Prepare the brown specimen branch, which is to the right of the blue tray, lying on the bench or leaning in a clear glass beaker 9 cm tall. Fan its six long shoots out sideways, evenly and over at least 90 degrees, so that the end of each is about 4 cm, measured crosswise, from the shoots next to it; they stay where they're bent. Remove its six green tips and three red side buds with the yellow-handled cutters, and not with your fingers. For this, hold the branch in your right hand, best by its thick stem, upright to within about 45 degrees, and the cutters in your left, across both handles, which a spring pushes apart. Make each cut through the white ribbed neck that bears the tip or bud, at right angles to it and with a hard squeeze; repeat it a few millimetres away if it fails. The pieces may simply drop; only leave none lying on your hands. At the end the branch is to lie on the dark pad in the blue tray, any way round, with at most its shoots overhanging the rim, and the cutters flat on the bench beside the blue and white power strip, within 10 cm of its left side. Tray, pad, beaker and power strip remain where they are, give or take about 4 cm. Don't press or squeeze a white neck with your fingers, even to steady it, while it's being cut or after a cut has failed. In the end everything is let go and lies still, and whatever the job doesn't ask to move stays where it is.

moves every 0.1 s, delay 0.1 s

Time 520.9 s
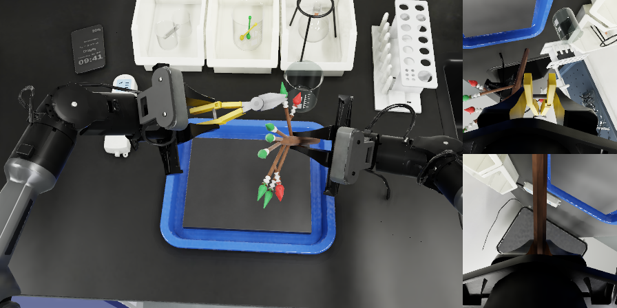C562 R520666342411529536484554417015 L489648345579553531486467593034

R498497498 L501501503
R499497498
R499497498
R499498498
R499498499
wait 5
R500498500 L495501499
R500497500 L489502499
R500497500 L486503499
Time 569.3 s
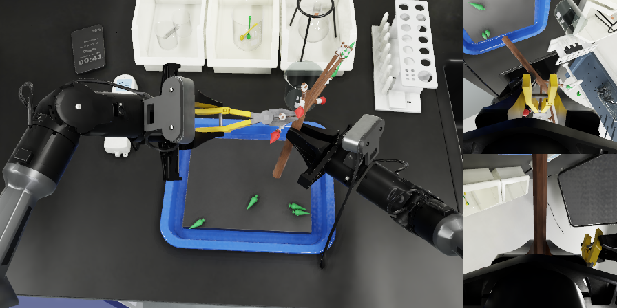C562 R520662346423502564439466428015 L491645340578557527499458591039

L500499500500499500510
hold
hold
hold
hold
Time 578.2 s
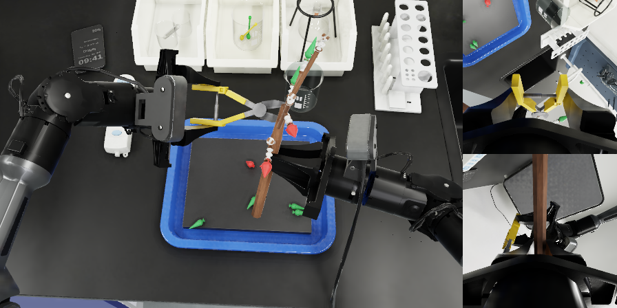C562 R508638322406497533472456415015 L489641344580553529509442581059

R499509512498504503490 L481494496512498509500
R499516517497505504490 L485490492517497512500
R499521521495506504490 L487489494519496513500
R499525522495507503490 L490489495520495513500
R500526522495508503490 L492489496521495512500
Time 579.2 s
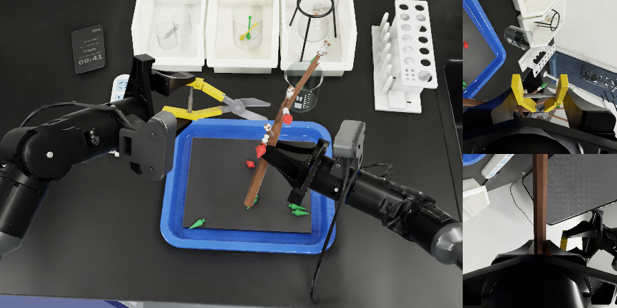C562 R508654333412497547461448424015 L482631341567547557516416551059

R501510505500502499490 L498495504510498505500
R501510505500502499490 L498495504510498504500
R501510504 L498495504510498504500
R501508503499501500490 L498495504509498504500
R500507502500501500490 L498495505509498505500
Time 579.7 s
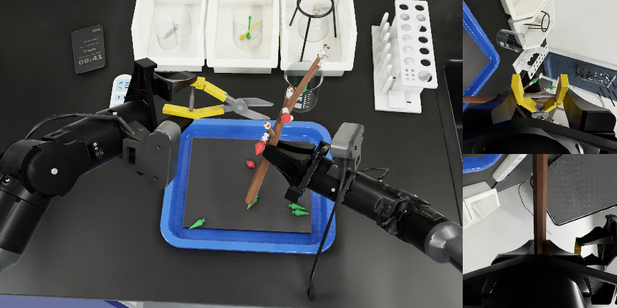C562 R509659336414499551457447427015 L482629339566543562517412544059

R500506502500501500490 L498495505510498505500
R500505502 L498495506509498504500
R500502500 L497496506507498503500
L496498507506498503500
R499498498 L496499507505498503500
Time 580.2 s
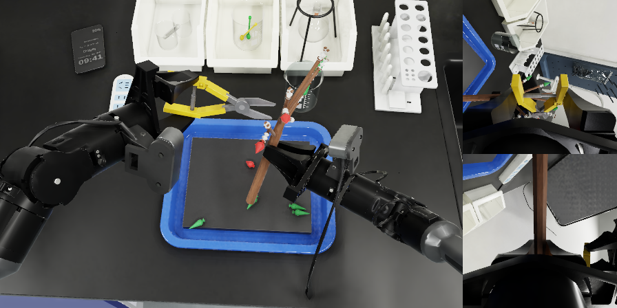C562 R509661337416500554455446429015 L483627339565540564518410539059

R499498498 L497499507505498503500
R499498498 L497499507505498503500
R498497497 L497500506504498503500
R498497497 L498501504502499502500
R498497497 L499501502
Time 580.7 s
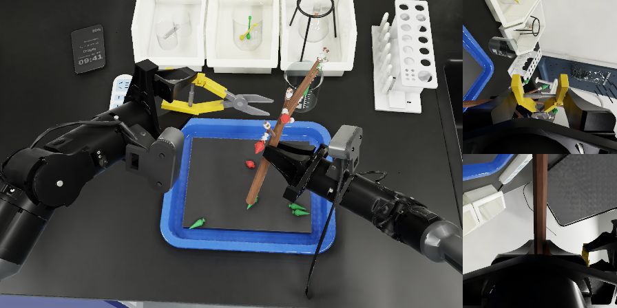C562 R509662337415500553455446429015 L482627340564539566519408535059

R499498498
hold
hold
hold
hold
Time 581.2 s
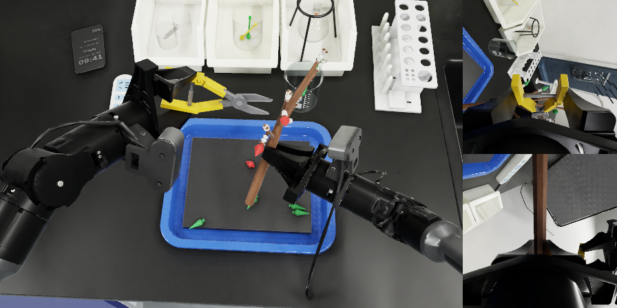C562 R509661336415499552456447428015 L482627340563539567520408535059

hold
R501501502499501500490 L505504501
R502502503 L508507501499501500500
R502502504499502499490 L510508501
R502502504 L508507501
R503503504 L508505501498500498500
R503504505498502499490 L507504502
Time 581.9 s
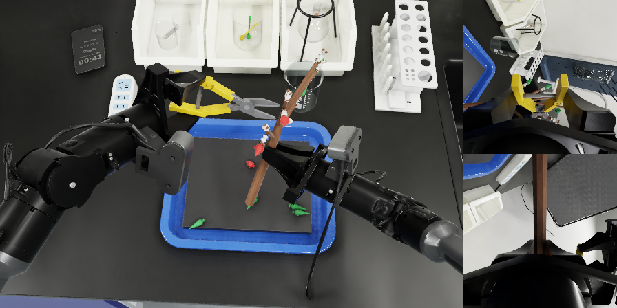C562 R509661336415500552456447428015 L485629340564540566521409535059

R503504505498502499490 L508503502
R503505505498503499490 L508503502499500498500
R504504505498503499490 L505502501
R503504505498502499490 L502500501
R503503505
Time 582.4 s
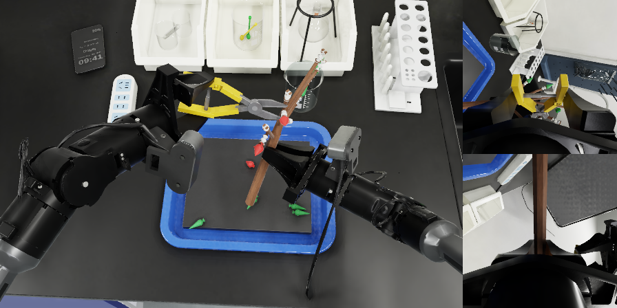C562 R509662337415500552456447428015 L488631341564540565520409536059

R503503504 L501498499
R503502504 L501498499
R502501503 L501498499
R502500502 L501498499
hold
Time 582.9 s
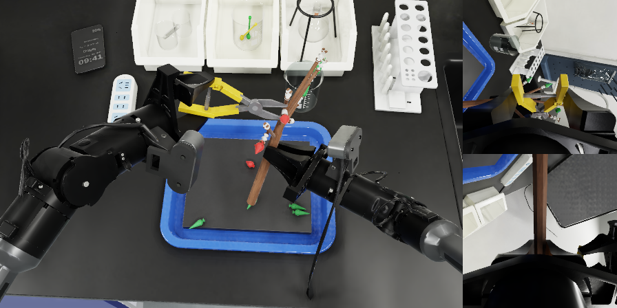C562 R510663337415502553454446429015 L488631341564540565520409536059

hold
hold
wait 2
R500501501 L501499500
R500502501500501500490 L503499500
R500502501 L505501500499501500500
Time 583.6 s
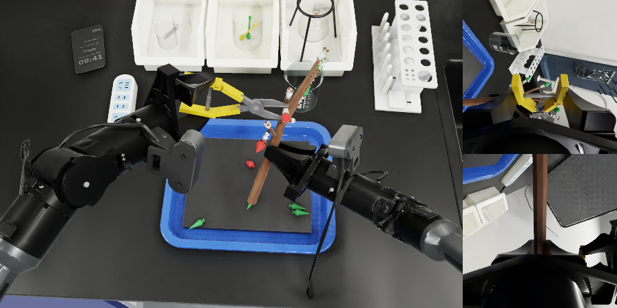C562 R510663338416502554454445430015 L488631341565540565519409537059

R501502501500501499490 L507503502
R500503501 L507504503
R500504501 L508503503500501500500
R500503500 L505501503
L503500503
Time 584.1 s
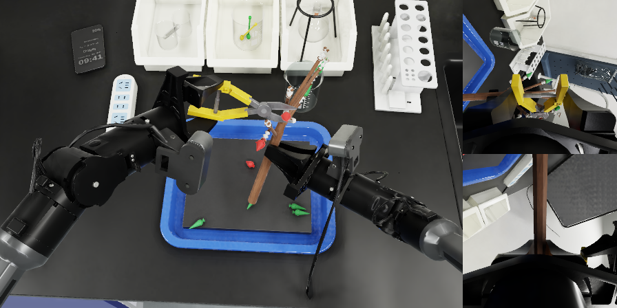C562 R510664339416503555453445431015 L491633341566540563518409538059

L501499502
L501499501501500501461
L501499501501500501461
L500499501501500501474
L500498501501501501484
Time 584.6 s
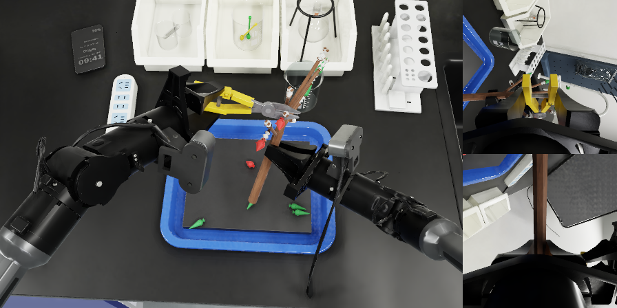C562 R510664339416503555453445431015 L492633341566540564518409538037

L500498501501501501484
L500499501501500500484
hold
hold
hold
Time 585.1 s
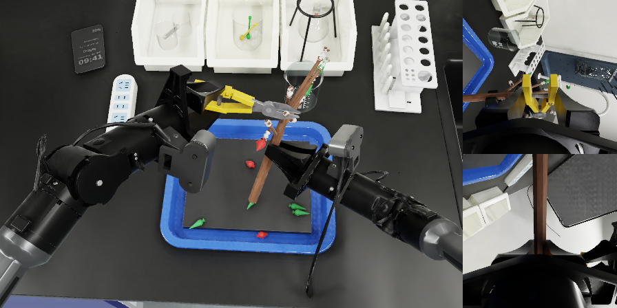C562 R510664339417502555453445431015 L492632341566540564519409537037

hold
L499500500500500500516
L500500500500500500516
L500500500500500500510
hold
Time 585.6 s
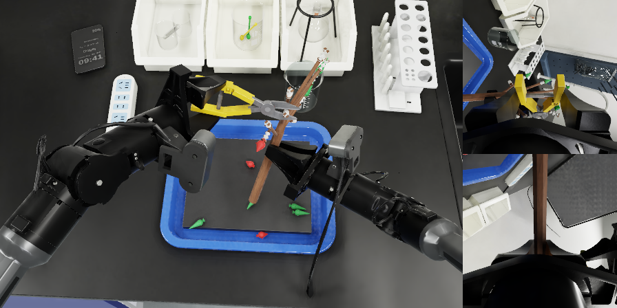C562 R511664339417503555452446431015 L492632341566540564519409537053

hold
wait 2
R499497499 L493498498500499501505
R498495498 L487494497501499501505
R498492496501498502490 L479489494501498502500
R498488495502498502490 L473486492502498503500
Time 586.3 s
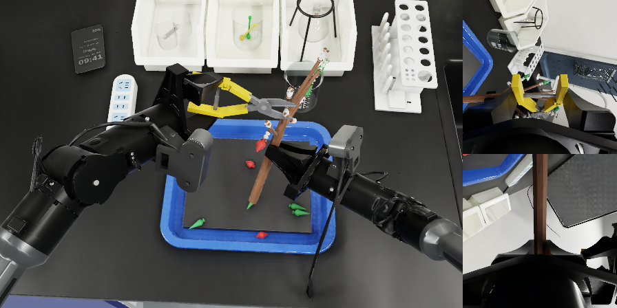C562 R510664339416503555453445431015 L490631341565539565519409536059

R496479488503494503490 L471479481506500506500
R495470482504491504490 L472473471510501510500
R497468478503489502490 L482474466513503512500
R500468478503488500490 L491479467515504513500
R504475483501491499490 L497485473514504512500
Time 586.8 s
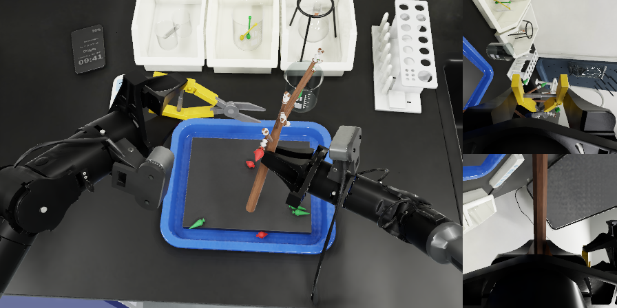C562 R508658332411500545461446425015 L479620333562535570526406524059

R505481488500493498490 L499492479511504510500
R505486493499496498490 L499495485508503508500
R505489497500498498490 L499497490507502507500
R507491500499500499490 L502499493507502507500
R508492503499501499490 L505502495506502506500
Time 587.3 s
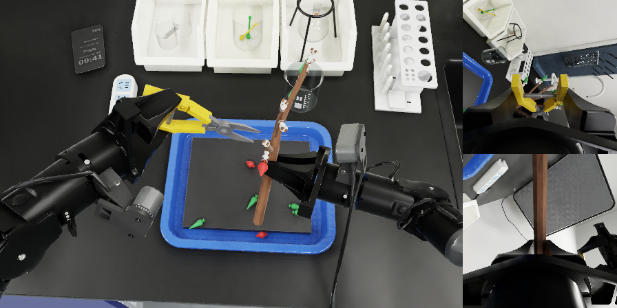C562 R508652325406504534469448420015 L478615324563530571536407508059

R508493504498502498490 L506502497506502505500
R508493505498502498490 L506501497506502505500
R508494506498503498490 L506500498506502505500
R508495507498503498490 L506500498506502504500
R507496508498504499490 L504501501504501503500
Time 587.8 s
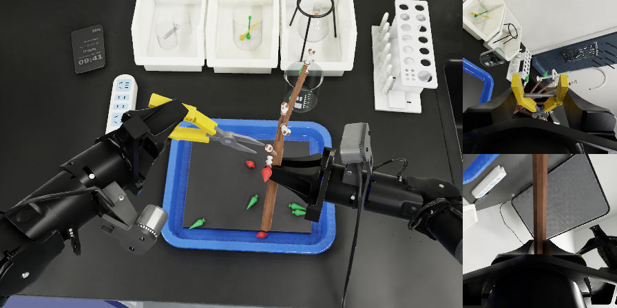C562 R510651323405508530470449420015 L480614321564528571542409499059

R505496510498505501490 L503502502502500502500
R504496511499505501490 L502502503
R504496512499505501490 L502502504
R504496512499505502490 L502503504
R504497511498505501490 L502502503
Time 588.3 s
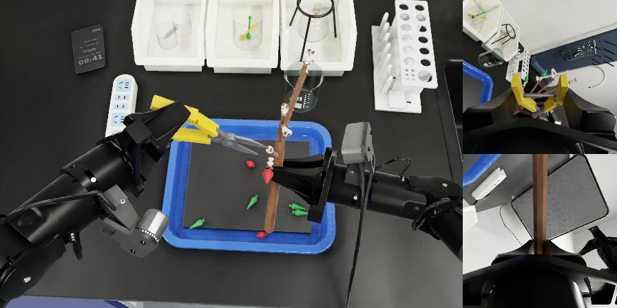C562 R510650322405509530470449420015 L481614320565527571542409497059

R503499509499504501490 L502502503
R502500507499503500490 L501503503
R501500504 L501503503
R501501502 L501503503
L500502502
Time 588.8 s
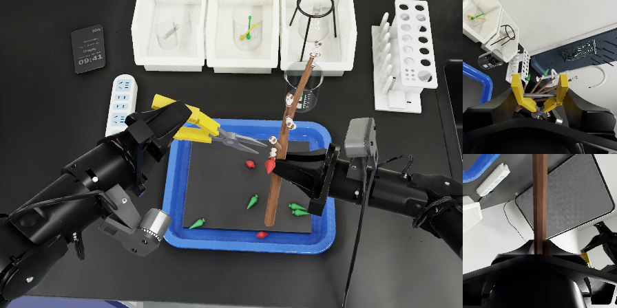C562 R511650325406508533467448421015 L481614321564527572543410496059

hold
hold
hold
R500502501 L503503500
R501502503499501500490 L506505500499501500500
R502503504499502500490 L510507503498502500500
